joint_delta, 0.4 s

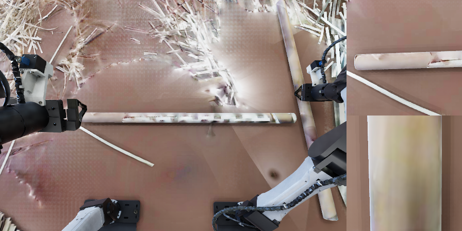R joints -36 135 109 -47 -13 -35, 444 -507 22, 36 2 -93, 1 -100 -2, 37. L joints 12 77 99 -83 6 12, 278 269 312, 49 -1 -87, -3 -100 0, 93. Camera 137 -8 713, 29 3 -96, 1 -100 -3

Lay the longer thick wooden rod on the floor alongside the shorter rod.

R500486544441506498489
